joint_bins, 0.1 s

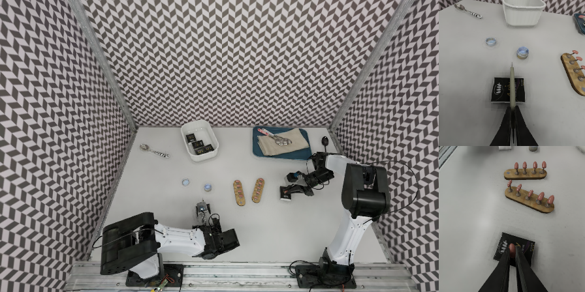R joints -7 116 73 -62 -43 -111, 319 -231 41, -10 70 -71, 99 13 -2, 11. L joints -73 87 32 -25 -54 -83, 197 129 39, 79 14 -59, 22 -97 7, 8. Camera -105 64 884, 63 1 -78, 1 -100 -1

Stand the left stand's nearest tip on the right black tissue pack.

128 128 128 128 128 128 20 128 128 128 128 128 128 0
